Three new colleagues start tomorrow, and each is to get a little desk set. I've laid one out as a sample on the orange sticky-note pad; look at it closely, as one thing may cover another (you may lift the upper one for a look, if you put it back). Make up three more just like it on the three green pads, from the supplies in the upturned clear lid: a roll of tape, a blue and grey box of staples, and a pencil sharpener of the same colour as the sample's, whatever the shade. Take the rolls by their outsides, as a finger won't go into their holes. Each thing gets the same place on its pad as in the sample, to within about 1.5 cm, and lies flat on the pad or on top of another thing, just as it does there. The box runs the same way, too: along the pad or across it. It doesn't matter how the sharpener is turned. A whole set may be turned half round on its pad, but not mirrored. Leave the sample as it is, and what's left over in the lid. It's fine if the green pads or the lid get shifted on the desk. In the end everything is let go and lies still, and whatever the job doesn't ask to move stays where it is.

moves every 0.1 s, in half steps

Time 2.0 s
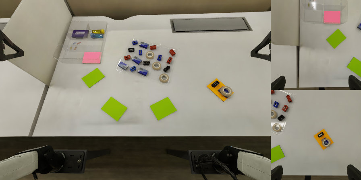C565 R589566308501589545600498502094 L411566307499588548600501502094

R479504512500496500500
R456508525500490500500
R438514539500486500500
R432520547497486501500
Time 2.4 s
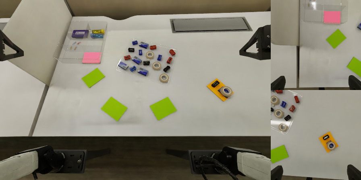C565 R581567312496589545600499510094 L411566307499588548600501502094

R436522549498490499500
R435522550498490499494
R435520550501490498494
R435518550503490499500
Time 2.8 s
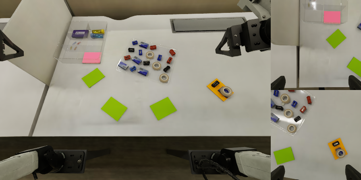C565 R569572319491591541598500520089 L411566307499588548600501502094

R458508540505494498500
R457508541505494498489
R451510545505492498489
R434518552503488499494
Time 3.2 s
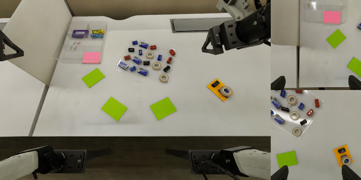C565 R560576324489591539596500526078 L411566307499588548600501502094

R450508542504492500500
R452506543507492499487
R449504544507490499487
R432512551507486499493
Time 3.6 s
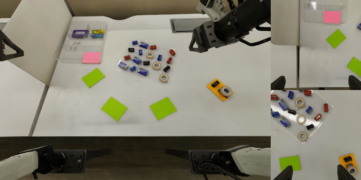C565 R551580329486591538594500533065 L411566307499588548600501502094

R449510544504490500500
R450514542504490500489
R447510545506490501489
R432516551506486501495
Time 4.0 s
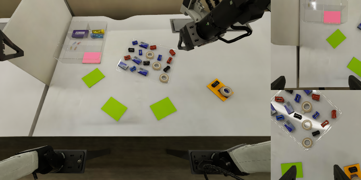C565 R543585335484592537592500539054 L411566307499588548600501502094

R445512540506488501500
R447518540504488500495
R444518541504486500495
R429524550504482500500
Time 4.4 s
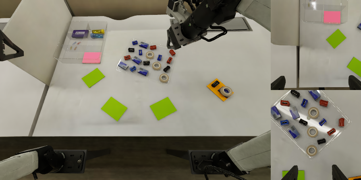C565 R534589341482592536590500544050 L411566307499588548600501502094

R444520537504484502500
R445524535504482502500
R443522539504482502500
R428528547504478502500
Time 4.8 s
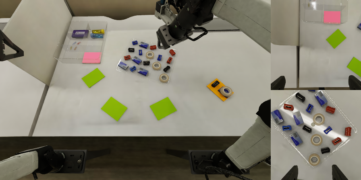C565 R527594346481592535587500550050 L411566307499588548600501502094

R437526533504480502500
R439534528501480503500
R438534530501480503500
R428540542503476504500
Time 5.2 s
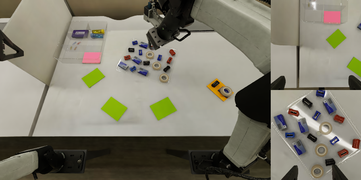C565 R519600352478592533583499556050 L411566307499588548600501502094

R441534529501480503500
R444540524499480502500
R443542525499478502500
R434550534501476503500
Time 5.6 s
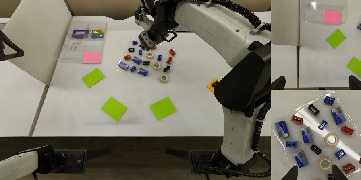C565 R511607357476592532578499562050 L411566307499588548600501502094

R448546519499480502500
R454558511497478501500
R460556509499478502500
R459558515500478504500
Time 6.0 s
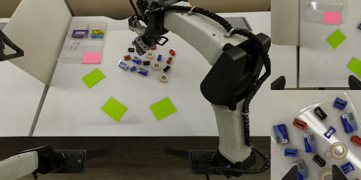C565 R506615359474592529574499567050 L411566307499588548600501502094

R461558516500480504500
R466540510500484504500
R472528506503486504500
R476522504503488504500
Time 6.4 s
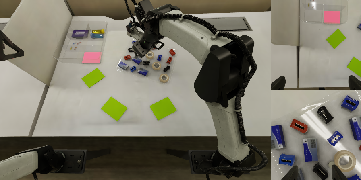C565 R504623361473592527570500571050 L411566307499588548600501502094

R479526503503490504500
R484534496498490504500
R486540493496490503500
R487532491496492500500
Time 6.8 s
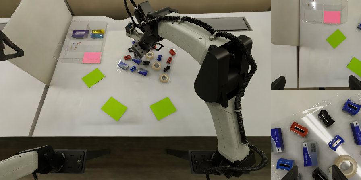C565 R503624362472592528569499572050 L411566307499588548600501502094

R487524494497492501500
R488522492497492501500
R488522492496492500500
R489522490496494500500
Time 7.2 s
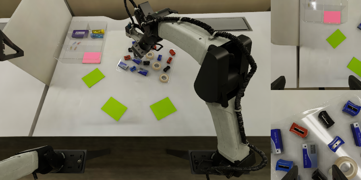C565 R502625362471591529569499573050 L411566307499588548600501502094

R489520490496494500500
R491518491496494500500
R495516493496496500500
R497516496
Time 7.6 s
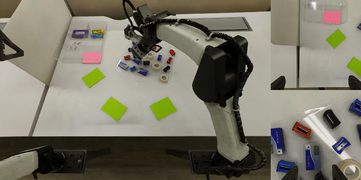C565 R501627361470592526567500574050 L411566307499588548600501502094

R501516498
R500516500
R503514499
R502508501
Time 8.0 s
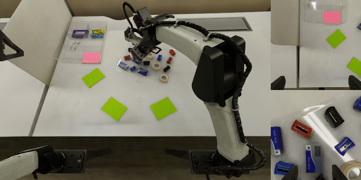C565 R501630360470592525567501575050 L411566307499588548600501502094

hold
hold
hold
hold
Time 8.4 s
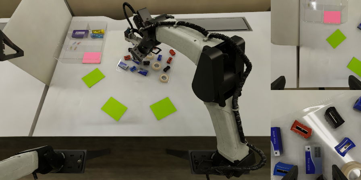C565 R501630361470592526567501575050 L411566307499588548600501502094

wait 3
R502496501
R502496501
R495506502500498500500
R489514504499494497500
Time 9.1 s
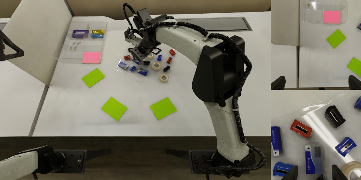C565 R501631360470592525567501575050 L411566307499588548600501502094

R491530500497494496500
R495542497497496496500
R496530496
R496524498
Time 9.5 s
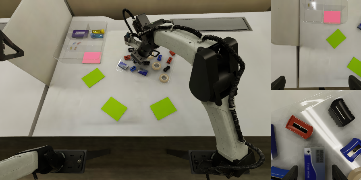C565 R501636360471593523566501575050 L411566307499588548600501502094

R496522500
R496528500
R496530498
R496524500
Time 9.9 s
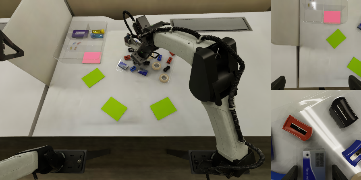C565 R501638361471592524566501576050 L411566307499588548600501502094

R495508502502498501500
R496494500504498502500
R496496498
R497496496
